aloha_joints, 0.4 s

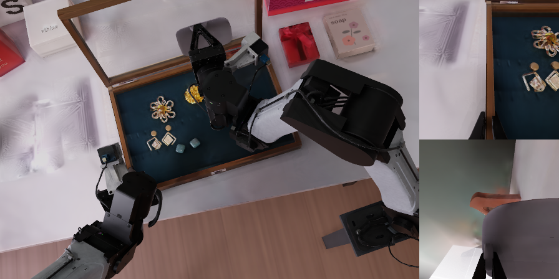R joints 42 123 55 69 45 90, 454 -62 133, 100 -5 0, 0 1 -100, 9. L joints -45 78 19 9 -30 -33, 259 167 25, 75 -4 -66, -5 -100 1, 9. Camera 3 -1 855, 31 -1 -95, -32 -94 -9
[-0.794, 1.366, 0.324, 0.160, -0.526, -0.569, 0.10, 0.731, 2.151, 0.954, 1.205, 0.783, 1.566, 0.09]

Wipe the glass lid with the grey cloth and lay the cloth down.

[-0.799, 1.367, 0.325, 0.151, -0.525, -0.561, 0.00, 0.823, 2.242, 1.139, 1.100, 0.869, 1.572, 0.00]
